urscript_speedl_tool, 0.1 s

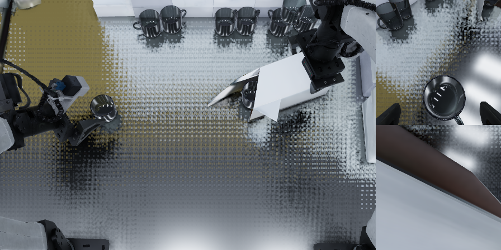R 238 789 403, -8 100 -4, 33 -1 -94, 86. L -244 785 328, 69 55 47, 55 3 -84, 87. Camera 852, -3 94 34, 100 4 0

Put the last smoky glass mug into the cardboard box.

speedl(in_tool([0.000, 0.000, 0.000, 0.00, 0.00, 0.00]), a=5) # right
rq_move(35) # right
speedl(in_tool([-0.019, 0.003, 0.031, 0.01, -0.01, -0.05]), a=5) # left
rq_move(33) # left
